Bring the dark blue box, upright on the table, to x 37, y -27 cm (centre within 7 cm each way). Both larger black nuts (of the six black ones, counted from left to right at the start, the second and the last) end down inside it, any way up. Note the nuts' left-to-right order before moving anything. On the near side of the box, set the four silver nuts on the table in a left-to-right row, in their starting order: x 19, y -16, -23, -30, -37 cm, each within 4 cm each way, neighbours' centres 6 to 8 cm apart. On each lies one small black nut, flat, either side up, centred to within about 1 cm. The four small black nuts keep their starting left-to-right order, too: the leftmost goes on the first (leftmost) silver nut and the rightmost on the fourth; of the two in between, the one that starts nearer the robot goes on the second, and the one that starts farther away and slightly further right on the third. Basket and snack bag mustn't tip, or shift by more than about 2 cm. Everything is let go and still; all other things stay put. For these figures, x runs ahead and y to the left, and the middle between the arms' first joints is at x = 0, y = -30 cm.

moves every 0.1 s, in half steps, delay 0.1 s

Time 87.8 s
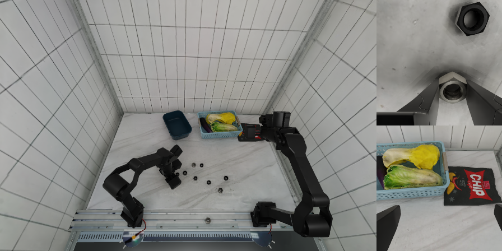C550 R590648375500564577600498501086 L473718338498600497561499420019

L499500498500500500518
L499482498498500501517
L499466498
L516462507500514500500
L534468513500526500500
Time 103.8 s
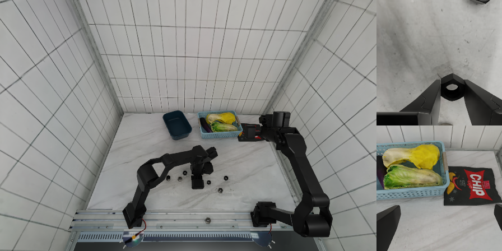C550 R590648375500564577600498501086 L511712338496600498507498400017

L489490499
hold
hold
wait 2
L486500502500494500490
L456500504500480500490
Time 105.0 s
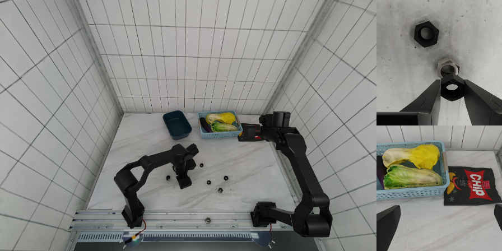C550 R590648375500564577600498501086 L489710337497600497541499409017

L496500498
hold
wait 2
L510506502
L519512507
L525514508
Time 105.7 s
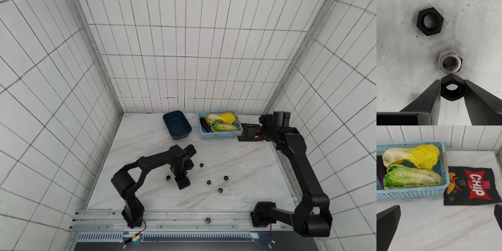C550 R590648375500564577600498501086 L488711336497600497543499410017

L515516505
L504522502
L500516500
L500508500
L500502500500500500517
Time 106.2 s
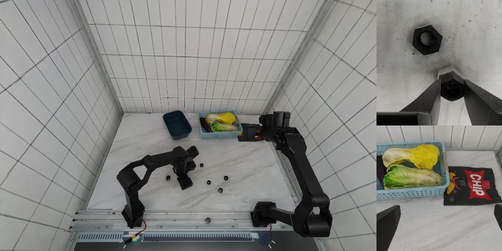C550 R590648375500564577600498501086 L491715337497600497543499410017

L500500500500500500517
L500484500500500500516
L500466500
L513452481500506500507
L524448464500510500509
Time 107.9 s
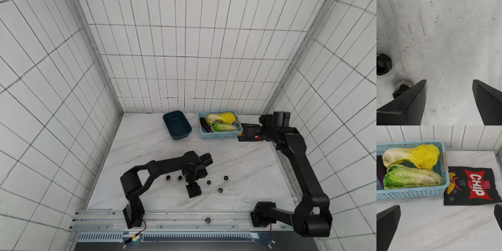C550 R590648375500564577600498501086 L506707324496600498526499403042

L589512385502536499500
L577514374500536500500
L562514376500532500500
L546514387500526500500
L530512412500522500500
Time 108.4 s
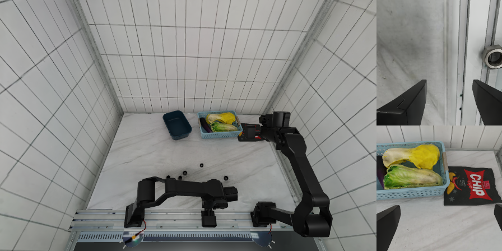C550 R590648375500564577600498501086 L525710295495600500496500400042

L517506446499514498500
L507502478
L502500496
hold
hold
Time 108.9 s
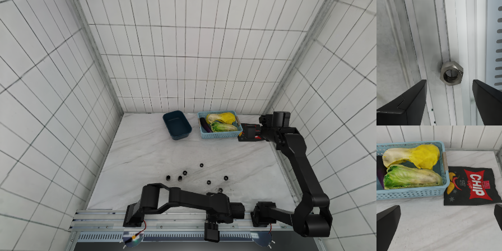C550 R590648375500564577600498501086 L528711286496600500488500401042

hold
L499508498501510502500
L497516497501520502500
L496522495500526500500
L496522495500528500500
L497524497500516500500
L500528500
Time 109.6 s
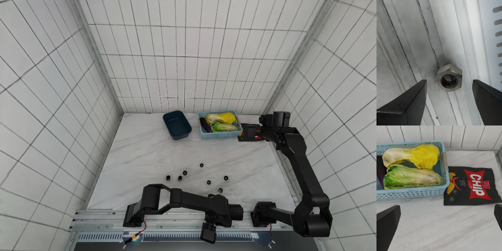C550 R590648375500564577600498501086 L527716285496600500471499404042

L500520500
L500508500500500500491
L499502498500500500491
L500502500500500500466
L497504500500500500470
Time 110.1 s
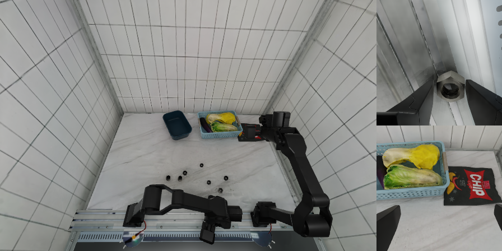C550 R590648375500564577600498501086 L527719285496600500470499405026

L498502501500500500478
L499502498500500503480
L499502498501500502480
L499502498500500500480
L498486501
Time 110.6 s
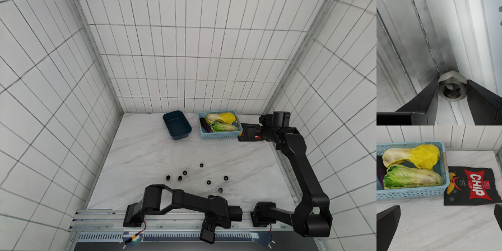C550 R590648375500564577600498501086 L527719286496600501470500405021

L499468498
L493452519500494500490
L487444540500488500490
L492464533500490500490
L499486511
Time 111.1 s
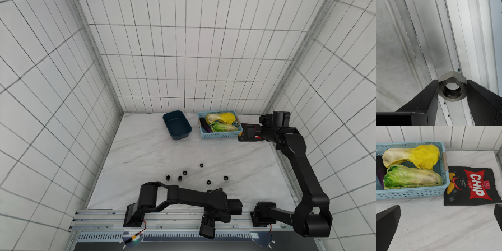C550 R590648375500564577600498501086 L525710290495600500475499403021

L502498499
hold
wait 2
L499498514500496497490
L496502554500484497490
L486506601500468500490
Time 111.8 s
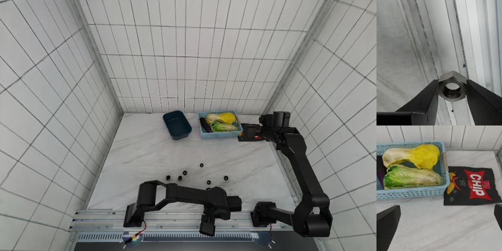C550 R590648375500564577600498501086 L525710292495600500478499402021

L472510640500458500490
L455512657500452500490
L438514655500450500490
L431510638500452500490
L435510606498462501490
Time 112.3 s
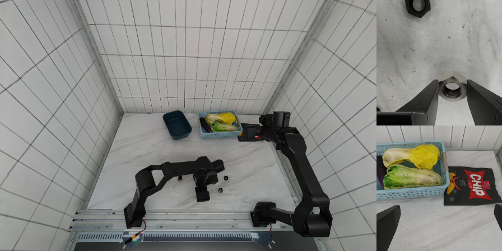C550 R590648375500564577600498501086 L515712327496600499517499401020

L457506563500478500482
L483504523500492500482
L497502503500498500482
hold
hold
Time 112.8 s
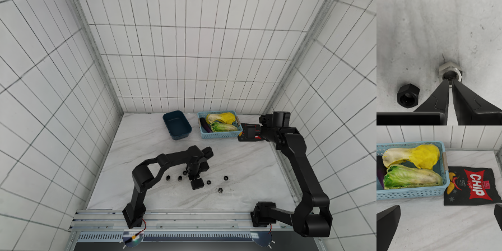C550 R590648375500564577600498501086 L507713338496600498530499405002

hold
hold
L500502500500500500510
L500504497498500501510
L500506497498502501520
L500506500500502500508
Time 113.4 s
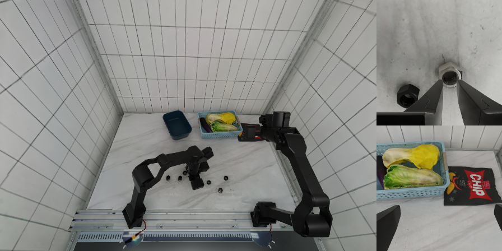C550 R590648375500564577600498501086 L507713337496600498530499405013

L500506500500500500517
L500508497500500500510
L499506498500500500517
L500506500500500500509
L500512500500500500506
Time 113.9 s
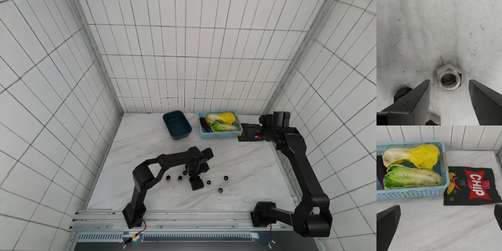C550 R590648375500564577600498501086 L507714337496600498530499404039

L500518500
L500520500
L498512501
L498508501500500500491
L500506500500500500491
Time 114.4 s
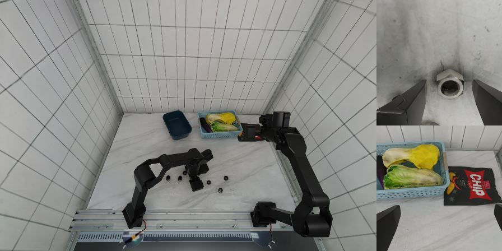C550 R590648375500564577600498501086 L507718337496600498530499404038

L502504499500500500466
L500504500498500501470
L500502500500500500479
L498502501500500500481
L500500500500500500481
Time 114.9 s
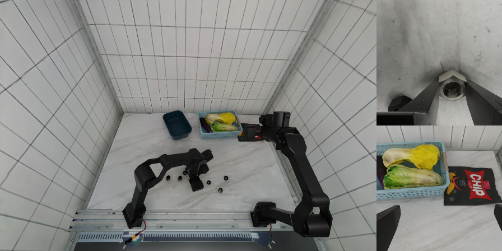C550 R590648375500564577600498501086 L507718337496600498529499404019

L500502500498500501481
L500484500
L500466500
L500466503
L501472502
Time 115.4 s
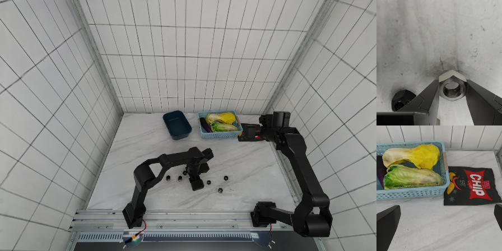C550 R590648375500564577600498501086 L507715337496600497530498404019

L501486502
L500494503
hold
hold
L500510503
L500522503503498497490
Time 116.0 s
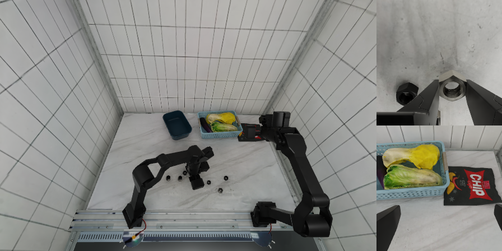C550 R590648375500564577600498501086 L507713337496600497530499405019

L498526501
L498520501
L500518503
L498514501
L498508501
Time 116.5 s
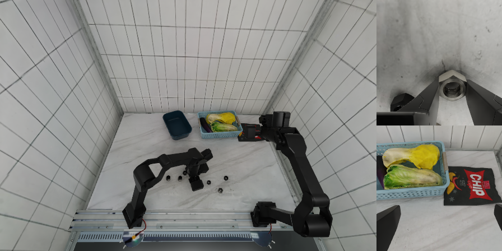C550 R590648375500564577600498501086 L507718337497600498530499405019

L500502500500500500518
L500500500500500500518
L500484500500500500517
L500466500
L521450527502512490500
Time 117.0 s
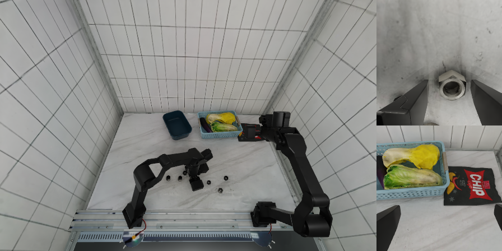C550 R590648375500564577600498501086 L508716338497600498530499405038

L541448554504522480500
L553446568505528475500
L552448566505526475500
L529468541503516485500
L509490513502506496500
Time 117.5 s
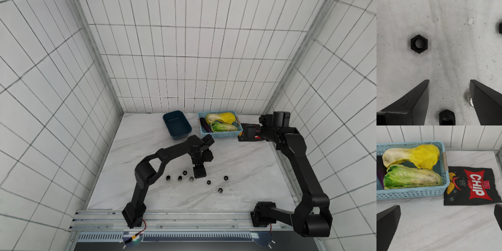C550 R590648375500564577600498501086 L517704351514599500513498401037

hold
hold
hold
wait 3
L505508509
L512516514
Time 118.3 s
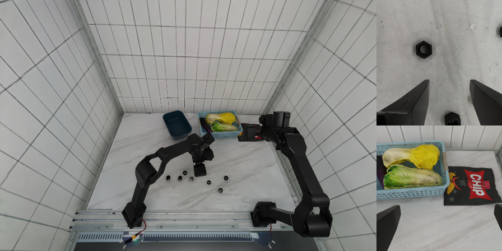C550 R590648375500564577600498501086 L518704351514599500512498401037

L514520517
L514520517499498498500
L513518515
L513518515
L514520517
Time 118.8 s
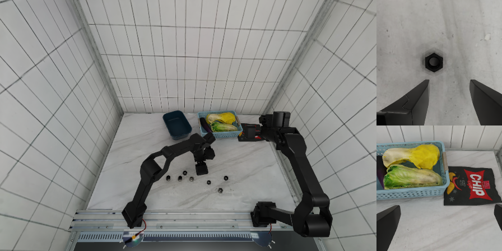C550 R590648375500564577600498501086 L521709355514599499513497401037

L514520517
L514520517
L513518515
L508522509
L503528503
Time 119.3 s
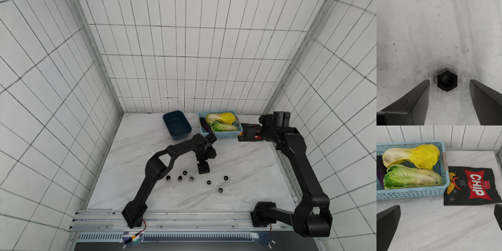C550 R590648375500564577600498501086 L524714359514599499513497401037

L500526500
L500516500498500501492
L498508501498500501492
L500504500500500500469
L500502500500500500475
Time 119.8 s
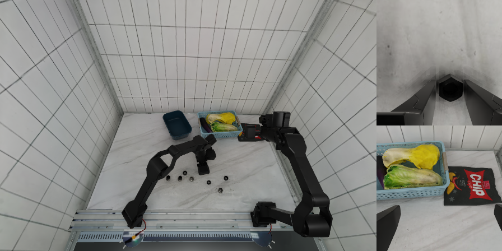C550 R590648375500564577600498501086 L524718359514599499513497401022

L502500499500500500482
L499500498500500500484
L500500500500500500484
L500500500500500500484
L500484500
L500466500
L486452483500504500490
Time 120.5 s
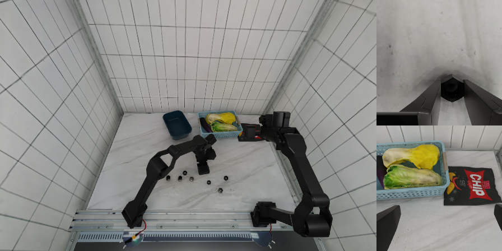C550 R590648375500564577600498501086 L524717359514599499513497401017

L470444468500508500490
L476466475
L494488492
hold
hold
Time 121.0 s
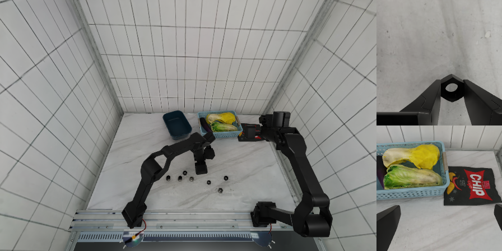C550 R590648375500564577600498501086 L520709355514599498509497400017

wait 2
L496500495
L486498483500504500490
L468500469500508500490
L455502454501510502490
L448506445501512502490
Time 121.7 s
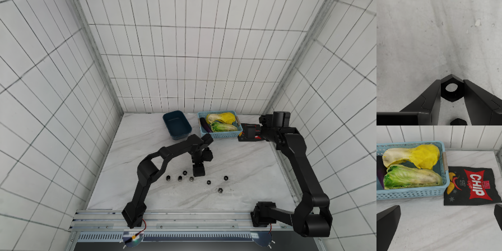C550 R590648375500564577600498501086 L516708351514599498506497400017

L446508443502514499490
L447510448502514499490
L455510457500510500490
L473506471500506500490
L488504489
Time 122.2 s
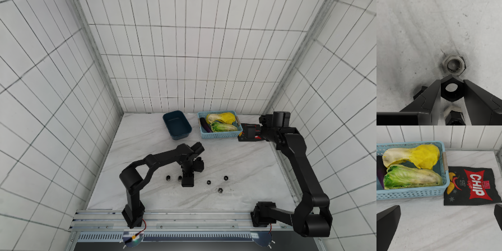C550 R590648375500564577600498501086 L504710339514599497497497400017

hold
hold
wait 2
L512504498
L521508497
L528510499
